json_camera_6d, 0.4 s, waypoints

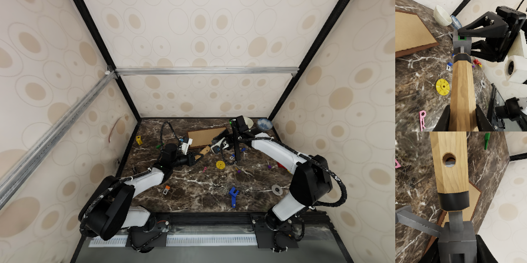R 112 59 757, -59 20 78, -48 -87 -14, 35. L 14 134 709, 89 -12 45, 44 -6 -89, 28. Camera 799, 0 -63 -77
{"right": {"position": [0.112, 0.059, 0.757], "rotation": [-0.648, 0.457, -0.609, -0.478, -0.867, -0.142], "gripper": 0.035}, "left": {"position": [0.014, 0.134, 0.709], "rotation": [-0.135, -0.991, 0.004, 0.444, -0.064, -0.894], "gripper": 0.028}}

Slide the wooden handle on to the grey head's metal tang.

{"right": {"position": [0.112, 0.059, 0.757], "rotation": [-0.647, 0.459, -0.609, -0.480, -0.866, -0.143], "gripper": 0.000}, "left": {"position": [0.024, 0.126, 0.715], "rotation": [-0.136, -0.991, 0.002, 0.442, -0.062, -0.895], "gripper": 0.000}}
